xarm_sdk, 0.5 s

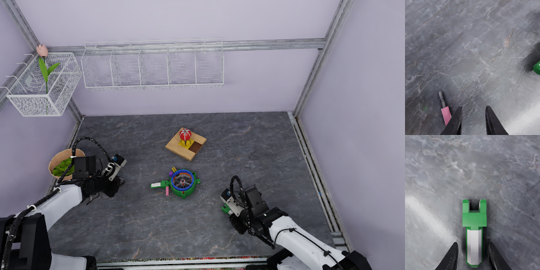R 198 -183 21, 36 33 -87, 68 -74 0, 36. L 338 264 62, 53 -30 -79, -55 -83 -5, 29. Camera -106 -60 888, 63 -1 -78, -2 -100 -1
right.set_servo_cartesian([197.8, -183.0, 20.6, 179.8, -29.1, 42.7])
right.set_gripper_position(333)
left.set_servo_cartesian([337.6, 263.6, 61.5, -176.0, -37.6, -35.8])
left.set_gripper_position(260)

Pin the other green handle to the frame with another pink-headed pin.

right.set_servo_cartesian([198.2, -184.5, 17.8, 179.0, -29.1, 42.8])
right.set_gripper_position(340)
left.set_servo_cartesian([331.4, 317.7, 56.0, -179.8, -45.7, -11.1])
left.set_gripper_position(253)
